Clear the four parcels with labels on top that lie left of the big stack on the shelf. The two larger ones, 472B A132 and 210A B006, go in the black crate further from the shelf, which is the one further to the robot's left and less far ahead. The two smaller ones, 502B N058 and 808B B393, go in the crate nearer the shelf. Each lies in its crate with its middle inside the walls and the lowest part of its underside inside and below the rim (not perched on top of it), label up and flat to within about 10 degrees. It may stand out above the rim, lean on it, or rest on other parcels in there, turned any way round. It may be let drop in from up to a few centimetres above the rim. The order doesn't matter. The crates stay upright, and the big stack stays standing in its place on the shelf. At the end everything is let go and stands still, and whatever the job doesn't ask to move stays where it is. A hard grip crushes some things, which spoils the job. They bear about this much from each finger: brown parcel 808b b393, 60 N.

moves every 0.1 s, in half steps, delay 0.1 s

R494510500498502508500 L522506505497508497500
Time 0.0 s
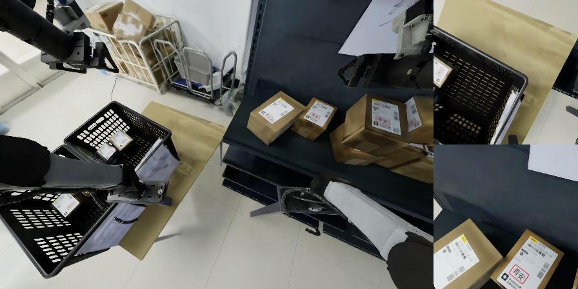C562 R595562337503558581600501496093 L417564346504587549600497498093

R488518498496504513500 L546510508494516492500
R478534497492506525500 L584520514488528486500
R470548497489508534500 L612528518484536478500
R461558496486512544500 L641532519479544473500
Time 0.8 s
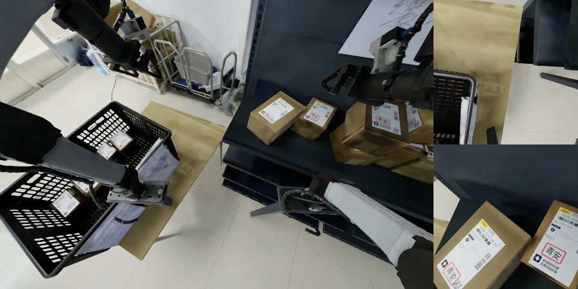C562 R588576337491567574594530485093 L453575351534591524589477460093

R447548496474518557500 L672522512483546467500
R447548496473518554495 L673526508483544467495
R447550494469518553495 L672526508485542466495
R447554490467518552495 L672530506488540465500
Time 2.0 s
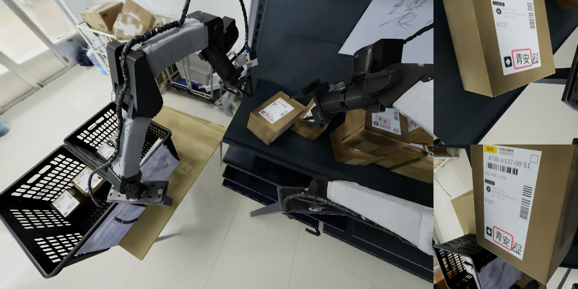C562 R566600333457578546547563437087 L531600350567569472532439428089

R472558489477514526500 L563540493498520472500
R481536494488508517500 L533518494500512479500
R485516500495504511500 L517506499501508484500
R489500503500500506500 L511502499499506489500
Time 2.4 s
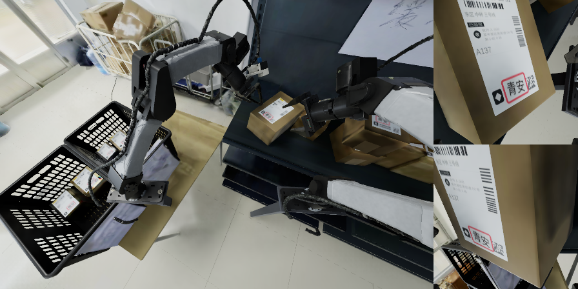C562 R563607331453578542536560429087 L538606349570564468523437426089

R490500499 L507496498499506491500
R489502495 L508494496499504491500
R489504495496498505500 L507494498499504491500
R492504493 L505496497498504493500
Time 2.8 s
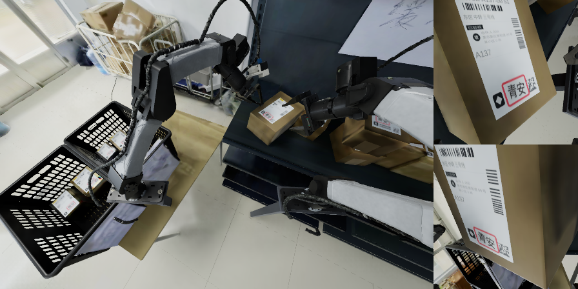C562 R563607332452577542536561429087 L539605349571562467520437425089

R495504494
R497504497
R499504497 L498504499
L497506501
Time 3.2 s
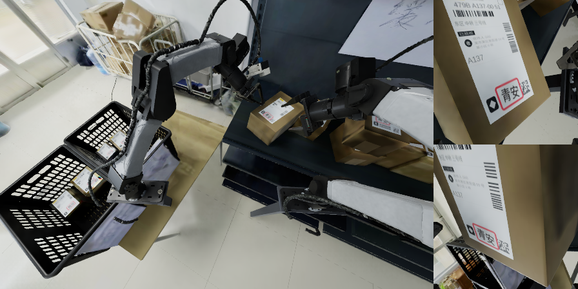C562 R562607331451577542535561429087 L540604349572560465518436425089

L497506501
L497506501
L497504501
hold
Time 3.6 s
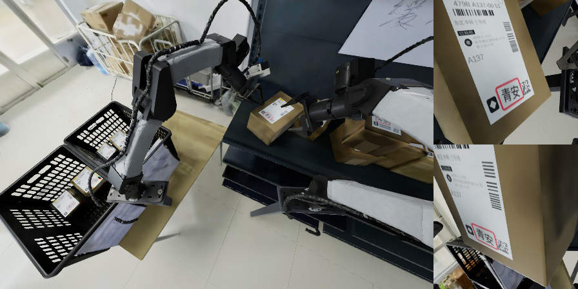C562 R562607331451577541535561429087 L540605349572560465518436426089

hold
R498512506503500499500 L502514501500498500500
R496526513506500500500 L504524499501496498500
R493548515503498499500 L509548492500498500500
R494560519 L516554490
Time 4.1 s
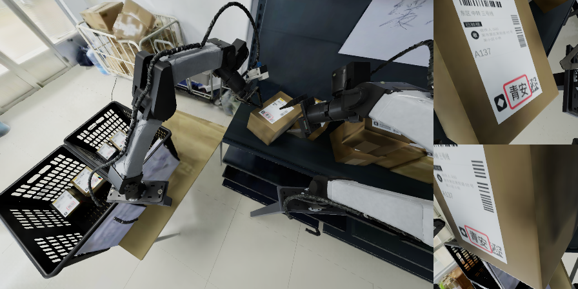C562 R561612331450577540535560428087 L539612348571561464520434428089

R495556522 L521540494508500496500
R497548522507500498500 L520536496508500496500
R500522525509502497500 L520516498508500496500
R503502524511502497500 L515508498505498497500
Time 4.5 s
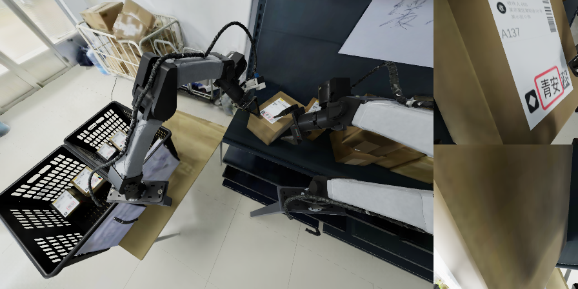C562 R559622331449578537536558427087 L539619347571560464519434427089

R504492520511502497500 L511502497
R506494514508502496500 L509502497
R505496510505502497500 L508498496
R506496508 L509494497
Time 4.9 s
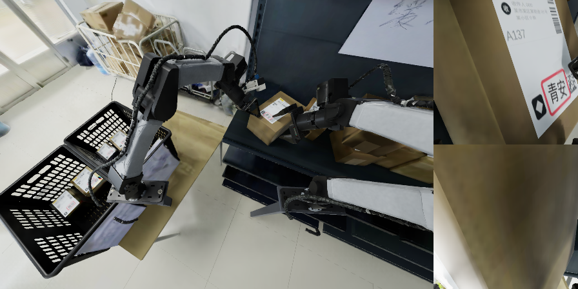C562 R559621333449577539536560429087 L540620347572560465519434427089

R506498508 L506496495
R505498506 L503496499
R505498504 L499496502
R503498503 L499492504
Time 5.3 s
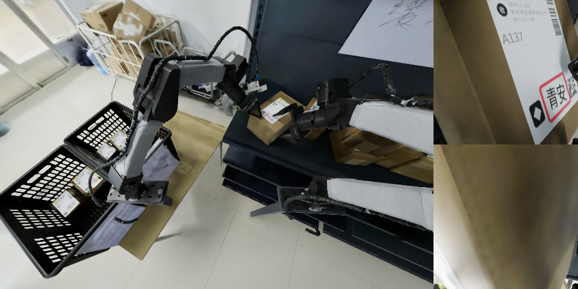C562 R560621333450577540536561429087 L541620347572560465520435427089

L499492502
L499492502
L499490502
L500490500
L500490500
L500490500
L500490500
L500490500
L500492500
L500494500
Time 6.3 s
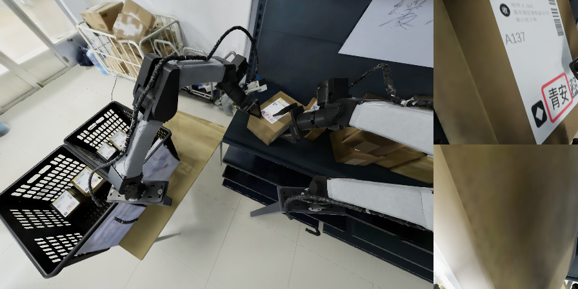C562 R560621333451577540536560429087 L541620347572561466520435427089

L501496498
hold
hold
hold
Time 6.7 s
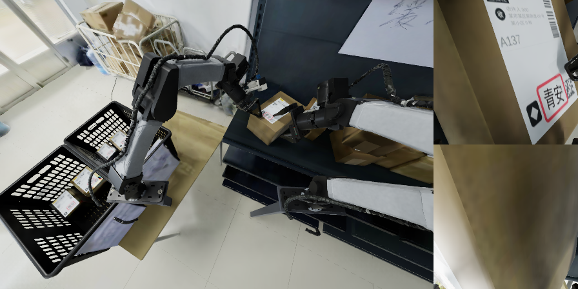C562 R560621334451577541536561429087 L541619347572560466520435426089

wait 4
R489500507
R478498516
R471492531504500501500 L503496490499502497500
R470486543510502501500 L507494483497504497500
R475470553518502503500 L516482467494508492500
R478456562527500506500 L526470451492514487500
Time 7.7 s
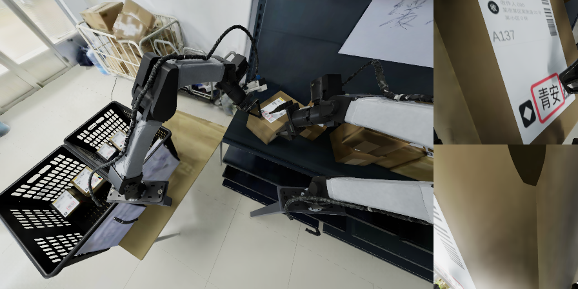C562 R556621336450577540537561430087 L541619346572561466520435426089

R480448563531500508500 L526466445488514486500
R477440568537496509500 L531464434484518484500
R477440568537496508500 L531462434484518484500
R477440568537496508500 L531462434484518484500
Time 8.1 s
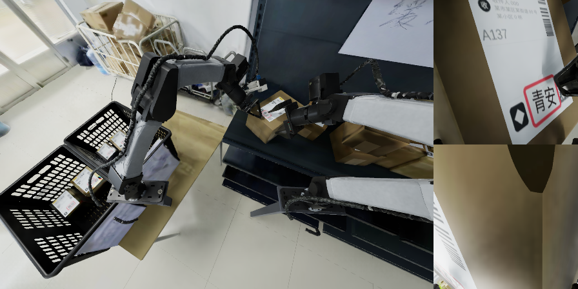C562 R555621337450577540536560428087 L541619346572561467520436426089

R479444552535494509500 L530472438481518486500
R480448536535492509500 L527482441479518487500
R480432544537492509500 L529458442482518484500
R479418552541492509500 L529436442485516483500
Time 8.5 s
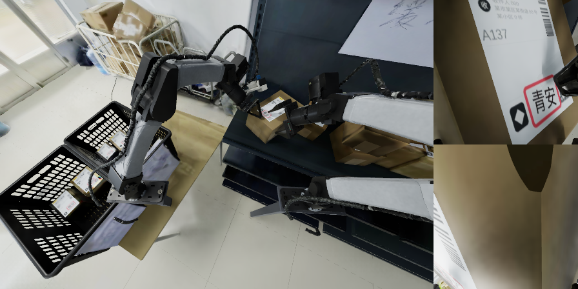C562 R555620337450577540535560429087 L541619346572561467520436426089

R479416552539490508500 L531432443485516483500
R479414552539490510500 L531430441486516483500
R479412552539490510500 L531430441486516483500
R480412550539490510500 L529430440486514483500
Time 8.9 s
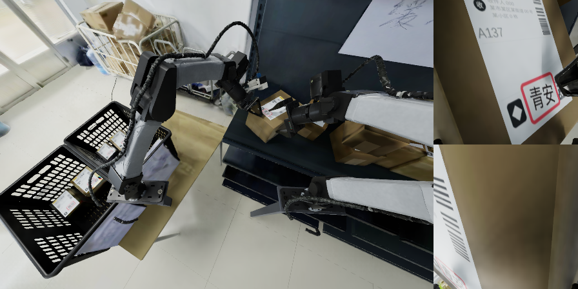C562 R555618338450577541536561429087 L541617346572561467520436426089

R479398546539488510500 L527416439486512483500
R480386544538484512500 L527402439486510483500
R478370537536482511500 L524384438486508483500
R476362530536480513500 L521374440486506483500
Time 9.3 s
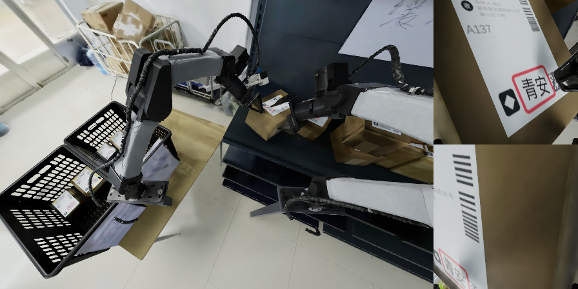C562 R556611339450576542536562430087 L540609346573561469521437426089

R472358523531474516500 L518362436486504483495
R469360518528472519500 L515354433486502483495
R464360516522468524500 L506348435485500487500
R458368514519464527500 L501346435485498489500
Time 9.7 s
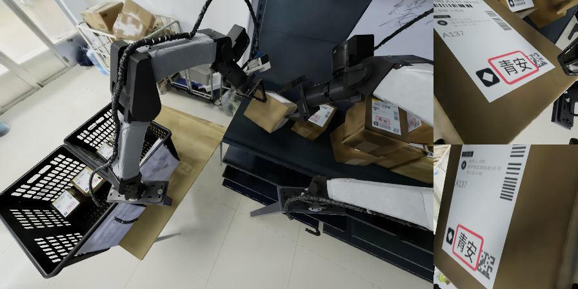C562 R557594340447573543539566435087 L538593346576560476527437427085

R442396511505458537500 L493392443475498500500
R429422507494452546500 L484440451463498511500
R422444501489450555500 L480468450457500516500
R425448493490452560500 L479484445457504518500
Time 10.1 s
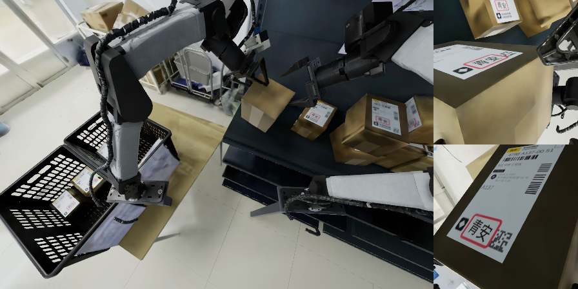C562 R552585342434570528541565435087 L533578344575563479536435433085

R441470494498464552500 L500522454462508513500
R458486499506474542500 L521550467468512507500
R470492507513482533500 L532564477475512500500
R475498513514486529500 L541564483480512498500
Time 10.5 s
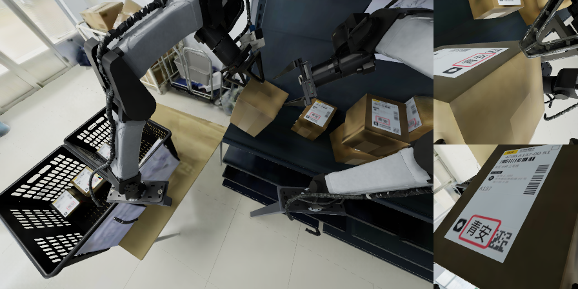C562 R549587341425564516540564434087 L529579342570566474542432440085

R476500518514488528500 L542556486483512493500
R477502520515490526500 L545548491488512490500
R477502520515490526500 L544546493489510488500
R479504521515490526500 L542548494491510489500
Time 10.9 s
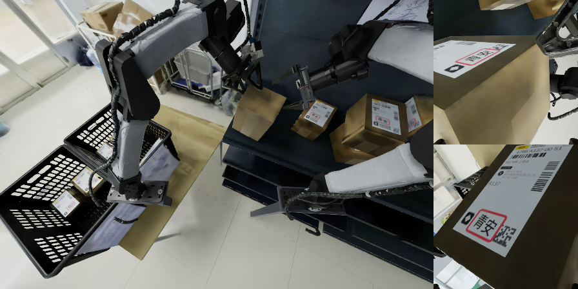C562 R550592342424563516539565435087 L530585343568567472544431442085

R485498500512492521500 L525532501495508490500
R492498479505494516500 L508518502498506493500
R502508473500496508500 L496530507496502501500
R512516474496498501500 L483546520495498509500
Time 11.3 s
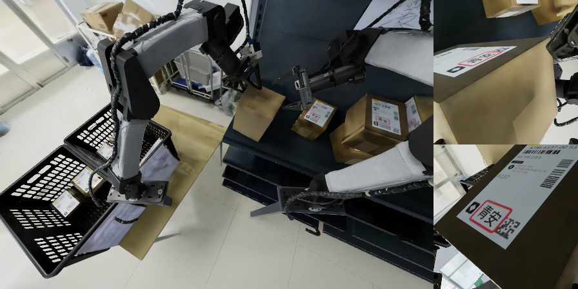C562 R550593343421559517537568437087 L530588346569567473543432441085

R519506472 L477530526498498508500
R523496465 L472514529
R515496467496496501500 L477514526
R505496472497496501500 L488518519
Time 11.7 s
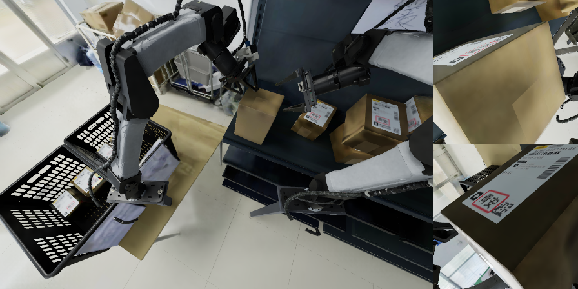C562 R554593341421559517537568436087 L527587348569567474544432441085

R496494480 L496528511494500505500
R497492484 L500532508494500506500
R497494484 L501530509494500505500
R496494486 L501528509496500505500
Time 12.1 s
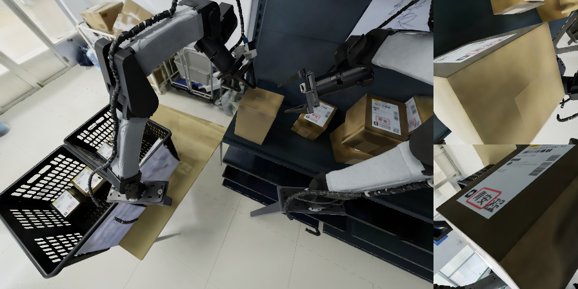C562 R554593341421559517537567436087 L526588348569568474544432441085

R495494488 L500520506
R497498491 L500508506
R497500495 L498500506
R499502497 L499496504
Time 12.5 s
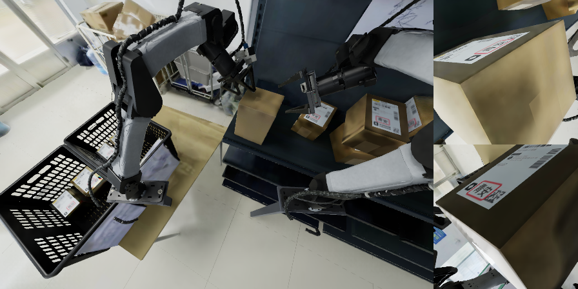C562 R554592339421559516538568437087 L527591349568568473545432442085

hold
hold
hold
hold
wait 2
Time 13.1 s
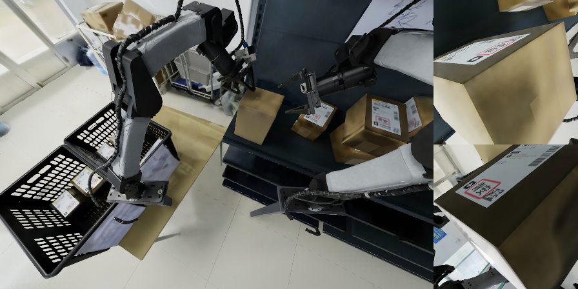C562 R554592339421559516538568437087 L526591349567569473546433442085

hold
hold
R493506496493498502500 L504506489498488508500
R485508493486496504500 L507512479496476513500
R476514488475492507500 L508520461495454522500
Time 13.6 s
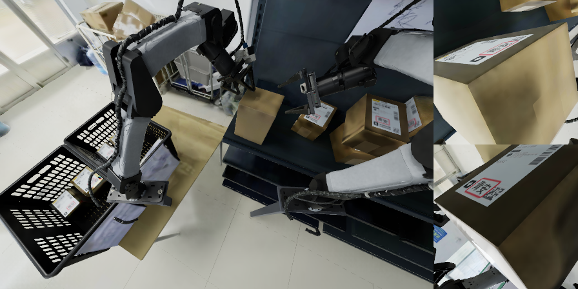C562 R554592338420559515537567436087 L525594349565571474551433446085

R467520485467490511500 L514506450502440521500
R461514496474490511500 L529480455510444509500
R462506509482492511500 L543472471513452500500
R464494516492494512500 L557474491508470488500
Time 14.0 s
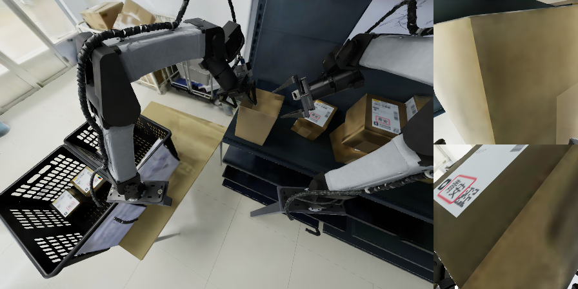C562 R548596336417556503538560430087 L528597337560579486568440458085

R467492519498498514500 L564476497502484482500
R470470522510498514500 L557462486497496476500
R468450530521498515500 L556450469496508472500
R466446521517498514500 L547432471499512468500
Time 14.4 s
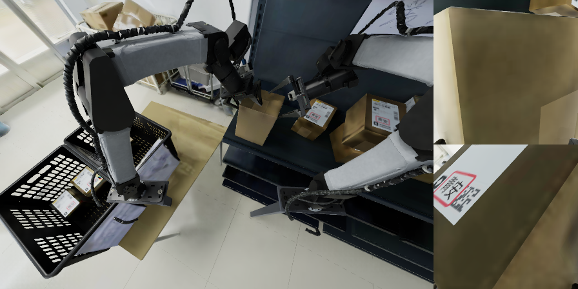C562 R547596336416555501538559428087 L530597338560580492573441465085

R464444516513498512500 L538414472504514466500
R456432513512496514500 L530404470502514467500
R452424512512496514500 L523394467500516466500
R430410516514494517500 L498378466498516466500
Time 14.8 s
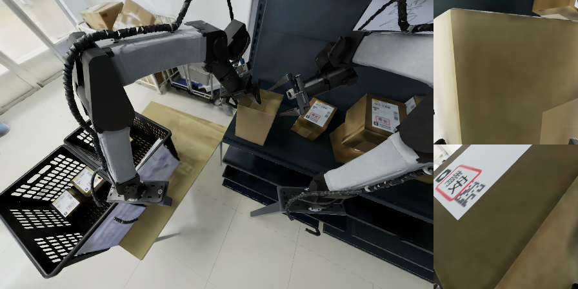C562 R545594337417555501539559429087 L528597339559580492574442467085

R409400517517492520500 L475366465498516466500
R377408524514488523500 L440376464495512469500
R360422533509486526500 L417392465490510472500
R346434542508484528500 L400410471489506474500
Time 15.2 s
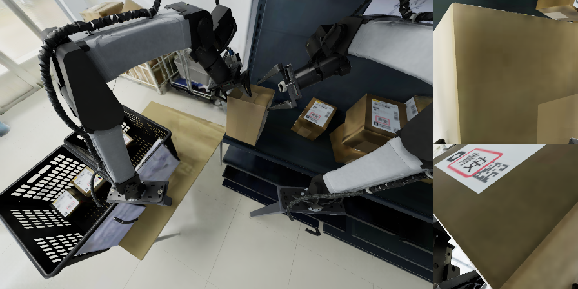C562 R533586337416554497541560432087 L517588341559580492575441470085

R339442552507484530500 L393432473489504476500
R338454556509486530500 L392454477488502477500
R336456555513486531500 L393464481490500478500
R335458551515488532500 L393472479492498479500
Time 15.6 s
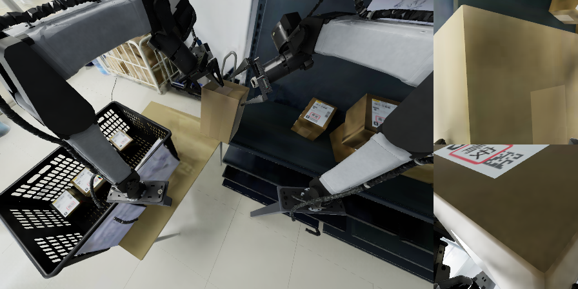C562 R508584340413548487544562435087 L491583345561579495577440480085

R333458550519486533500 L394476477493498481500
R331458543520488536500 L393482473493496481500
R331460537520488536500 L394486469495494482500
R330462528522488536500 L395492461493492481500
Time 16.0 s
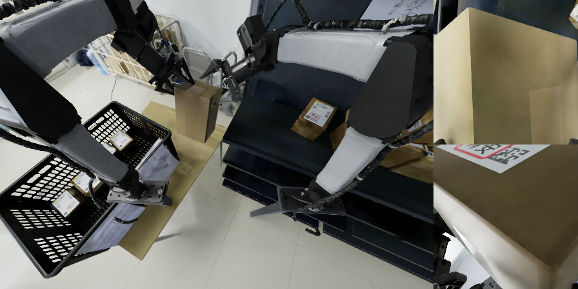C562 R485586343411541481543565438087 L468585347560580500580440490085

R330460522524488537500 L396496457495492484500
R330460514523488539500 L400498452495492484495
R332462508525490539500 L404504447494492486495
R332462500527490542500 L406512439492492487500
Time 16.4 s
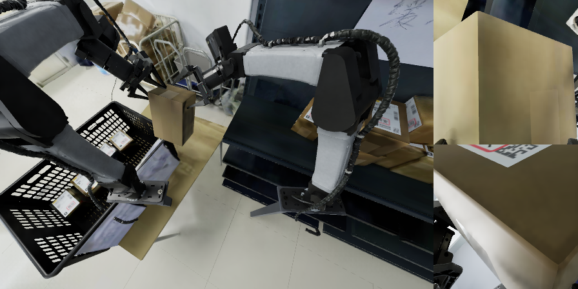C562 R462590343409533474542569441087 L444588347559580507581441500081

R331460491526492544500 L410518432490492486500
R333458483528494544500 L413520424490494486500
R335454478529496547500 L419520418488494486500
R340452469529500549500 L425520412492496487500
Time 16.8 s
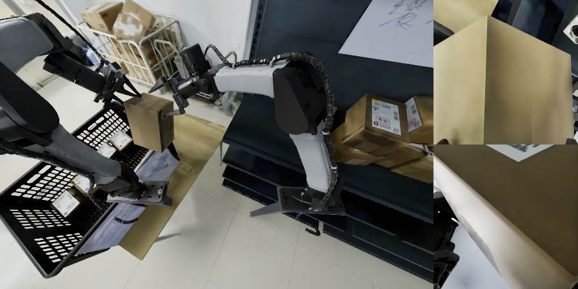C562 R440596337409524466540574446087 L421594342556582513582443508080

R344452462529502549500 L431522405495498488500
R354452452526504550500 L442522398495502488500
R357448447526506552500 L447518393497504489500
R369444442525510554500 L460514393499506489495
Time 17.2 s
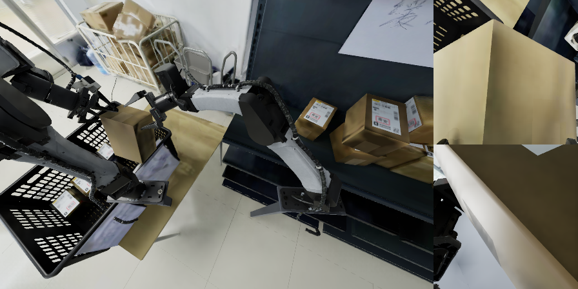C562 R419601326410515459536580451087 L401600331549585520585448511080

R379440439523512553500 L471512392499508489495
R396434442524516551495 L490506398500512487500
R411426449522520551495 L505500405500514485500
R428422463520522550495 L523498415498516480500
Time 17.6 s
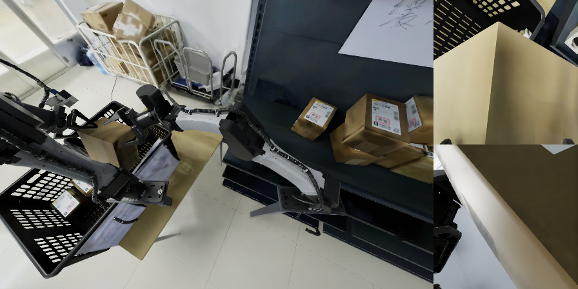C562 R404606312411507455530585456083 L385604319540588525590456509076

R439420475518524550500 L535498423496514478500
R448424486519526548500 L542502432494514473500
R454428492515528545500 L548504435493512468500
R464452508513528538500 L560514450490510459500
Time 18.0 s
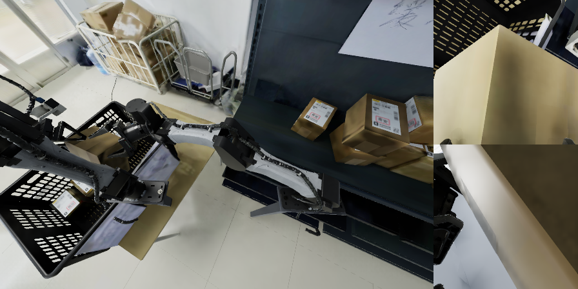C562 R397606303412502453524588459081 L379605311536589527592462502076

R473472519511528533500 L569524461488506452500
R481478534509528530500 L578530472487504454500
R486488538508526528500 L584532474485500455500
R488464538508526528500 L579524468483502461500
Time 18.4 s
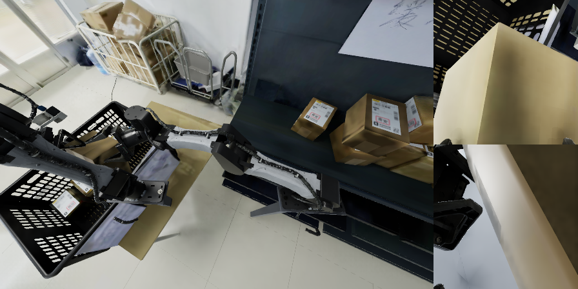C562 R396607301412498453519590461081 L377611310539588527592460499076

R489442541508526528500 L571524460479504466500
R491444535507524525500 L561530454475506471500
R492444531507522523500 L550536453474506477500
R497444518505516523500 L528534463479506487500
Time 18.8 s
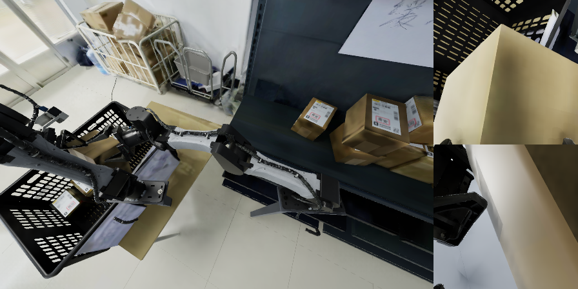C562 R396608301412497453517591461081 L377612311539587530591460498076

R502444507505508518500 L509530471484506499500
R503448497503504516500 L495534475486506506500
R507444485502498513500 L479538481488506513500
R504434487503498516500 L481538481488506513500
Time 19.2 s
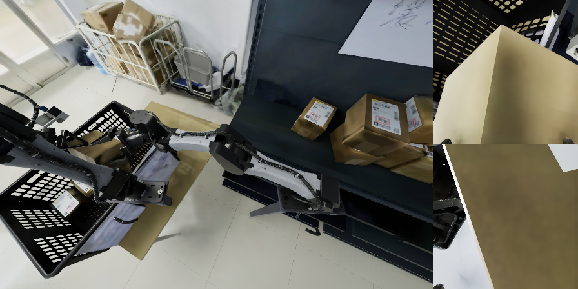C562 R397611301411498454519590461081 L377612311539587530591459498076

R500426492505500518500 L483536480488506511500
R497424495504502520500 L483536480488506511500
R497424495504504520500 L483536480488506511500
R497426497504504520500 L483536480486506510500
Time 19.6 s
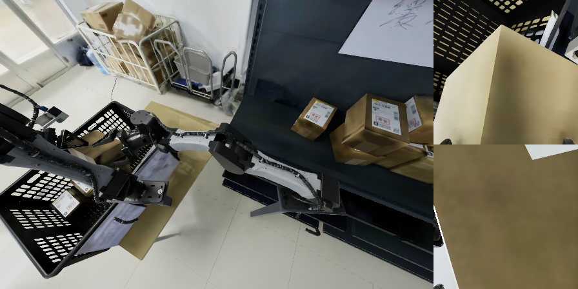C562 R397612300412498452520590461081 L377612311539587530591459498076

R497426497505504518500 L483536480486506510500
R497434497503504516500 L483536480488506511500
R497450497503502511500 L483536480488506511500
R496474499502502507500 L483536480488506511500
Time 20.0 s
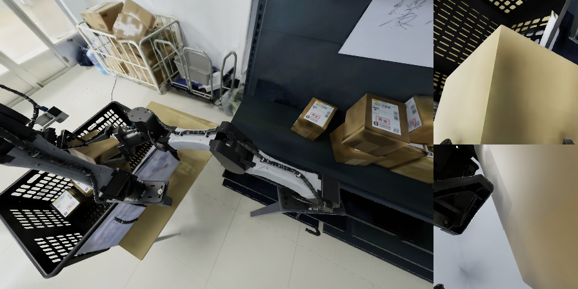C562 R397603299413493452513592463081 L377612311539587530591459498076

R497498503 L483536480488506511500
R496510505 L483536480486506510500
R498512506 L483536480486506510500
R499512504 L483536480486506510500
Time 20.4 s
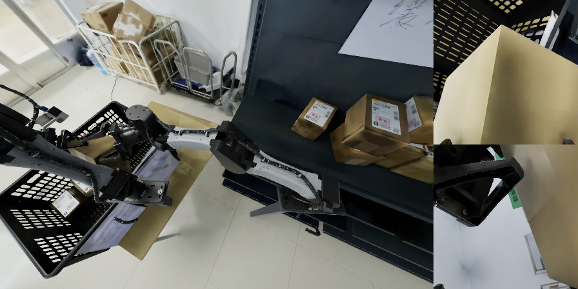C562 R397601299412491452511592463081 L377612311539587530591459498076

R499514504 L483536480488506511500
R499514502 L483536480488506511500
R499516502 L483536480486506510500
R499520502 L483536480486506510500
